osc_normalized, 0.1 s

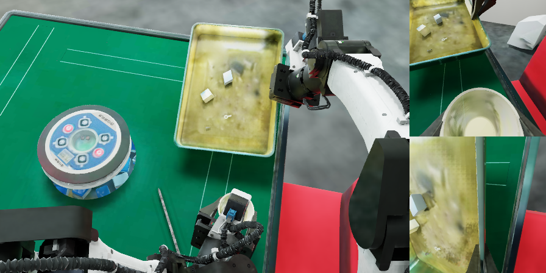R 493 -54 114, 32 39 -87, 17 -92 -35, 3. L 231 -16 83, 93 -18 -33, -20 -98 -2, 65. Camera -4 -3 720, 51 11 -85, 22 -98 1

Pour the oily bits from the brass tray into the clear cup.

[-0.005, 0.013, 0.041, 0.004, -0.031, 0.036, 1.00, 0.000, 0.000, 0.000, 0.000, 0.000, 0.000, -0.07]
